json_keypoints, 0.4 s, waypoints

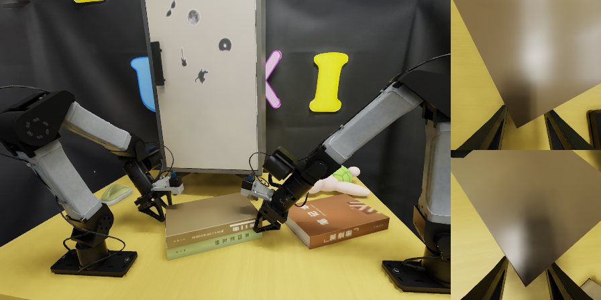R 127 -25 49, 15 59 -79, 96 -27 -1, 57. L 163 271 55, -4 -48 -88, -100 9 0, 56. Camera -411 -2 414, 96 12 -26, 11 -99 -5
{"right": {"points": [109.0, -95.8, 144.8, 90.4, -15.1, 49.8, 164.5, -35.6, 49.1]}, "left": {"points": [168.0, 328.1, 160.3, 125.0, 274.1, 55.1, 200.5, 267.2, 55.1]}}

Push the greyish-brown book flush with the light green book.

{"right": {"points": [109.1, -96.1, 147.2, 91.1, -13.6, 53.5, 166.2, -34.1, 53.3]}, "left": {"points": [166.7, 330.8, 160.5, 124.0, 275.6, 55.5, 200.7, 268.1, 56.5]}}
